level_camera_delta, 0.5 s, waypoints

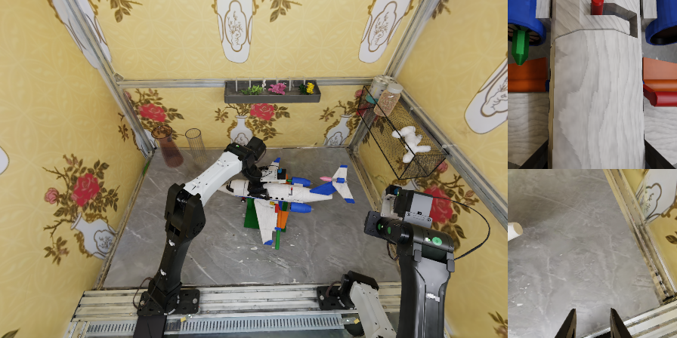R 373 598 280, 18 82 54, 95 1 -32, 30. L 52 686 461, 52 85 -7, -14 0 -99, 68. Camera 849, 0 77 64, 100 0 0

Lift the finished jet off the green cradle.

R500500500500500500501 L493457501500499502459
